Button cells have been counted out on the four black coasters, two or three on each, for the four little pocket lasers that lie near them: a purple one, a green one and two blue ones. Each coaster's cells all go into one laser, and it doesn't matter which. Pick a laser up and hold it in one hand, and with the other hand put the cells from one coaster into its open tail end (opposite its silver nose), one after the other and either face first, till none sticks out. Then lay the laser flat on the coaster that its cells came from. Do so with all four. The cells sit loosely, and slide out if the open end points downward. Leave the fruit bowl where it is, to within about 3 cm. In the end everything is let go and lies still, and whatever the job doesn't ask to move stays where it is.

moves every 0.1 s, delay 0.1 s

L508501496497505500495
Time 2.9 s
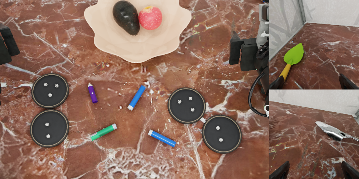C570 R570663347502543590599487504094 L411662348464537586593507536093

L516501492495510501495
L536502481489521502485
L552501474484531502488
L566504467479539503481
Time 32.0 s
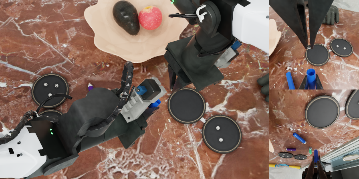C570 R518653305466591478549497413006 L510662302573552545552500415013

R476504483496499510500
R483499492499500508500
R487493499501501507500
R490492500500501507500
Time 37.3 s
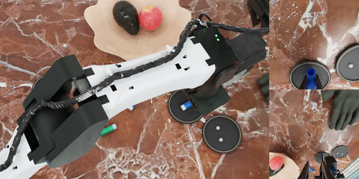C570 R563642334501600500540500408023 L534677309507600506548502412013

L486502494496500506500
L487503496496500505500
L487503496496500505500
L489502497497500504500
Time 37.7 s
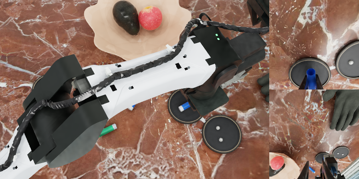C570 R563642334501600500540500408023 L532677308505600504548501412013

L492502497498500503500
L496502498
L498502498
L499501499
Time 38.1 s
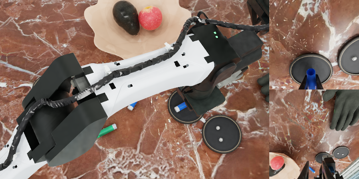C570 R563642334501600500540500408023 L531677308503600503548501412013

hold
hold
L500504500499500502500
L500506502498500504500
L500508502498500504500
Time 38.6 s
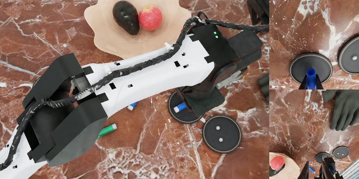C570 R563642334501600500540500408023 L531678308501600502548501412013

L500507502
L498505500
L500504501
L501504502
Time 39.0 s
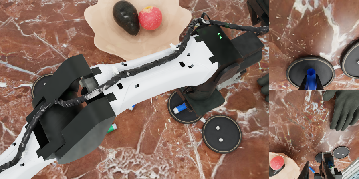C570 R563642334501600500540500408023 L531679308499600501547501412013

L501506502
L501506502
L500505502
L500506501500500500517
L499506501500500500517
L500505501500500500511
L500503501
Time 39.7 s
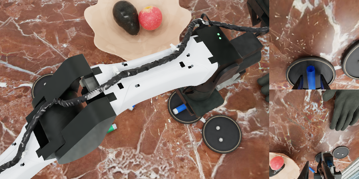C570 R563642334501600500540500408023 L530680308499600501547501412029

hold
hold
L500492500500500500507
L500483500500500500507
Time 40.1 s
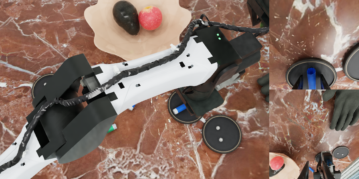C570 R563642334501600500540500408023 L530681308499600501547501412034

L497467501500502500500
L495452502500504499500
L480455502500513498500
L465461501500521498500
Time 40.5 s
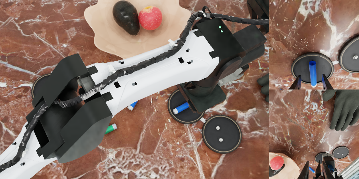C570 R563642334501600500540500408023 L530674309499600501544501410036

L447468502501533496500
L443470508503542491500
L443474511503549488500
L446478514504553486500
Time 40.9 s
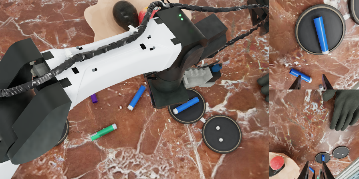C570 R563642334501600500540500408023 L506671309497600495514496401036

L448483513503556486500
L446486510502557487500
L447486509502557487500
L447486507501556488500
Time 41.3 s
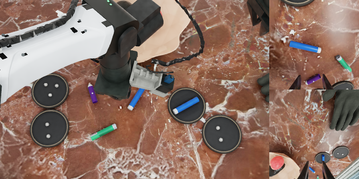C570 R563642334501600500540500408023 L485670313503600492466493406036

L460492505502548489500
L472500502502540491500
L488509498502528493500
L498513498502518494500
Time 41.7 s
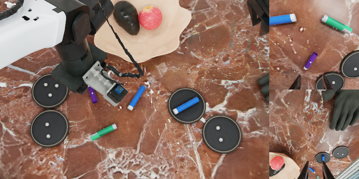C570 R563642334501600500540500408023 L471673315505599488431495427036

L504506500502511494500
L506500502502506495500
L506496501501503496500
L504496499500501497500
